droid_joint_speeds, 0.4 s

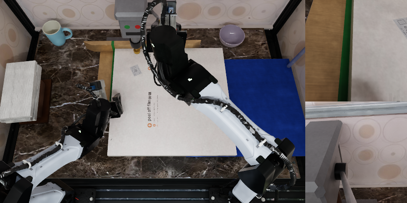R joints 43 103 106 -18 37 12, 459 -39 411, 98 5 -21, 4 -100 -5, 32. L joints -32 80 33 13 -20 -30, 351 151 131, 85 -12 -52, 1 -97 25, 61. Camera -6 -15 942, 39 1 -92, 0 -100 -1

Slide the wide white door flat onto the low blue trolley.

[-0.01, 0.04, 0.09, -0.06, -0.01, 0.01, 1.00, -0.01, -0.01, -0.01, 0.02, -0.01, 0.00, 0.35]
